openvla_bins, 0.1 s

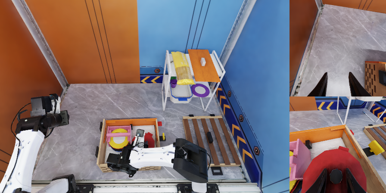R -9 235 800, 26 -28 92, 96 16 -23, 36. L -406 105 777, -11 3 99, 98 -15 11, 40. Camera 891, -1 -65 -76

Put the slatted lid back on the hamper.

128 124 124 129 125 131 95 128 128 128 128 128 128 104
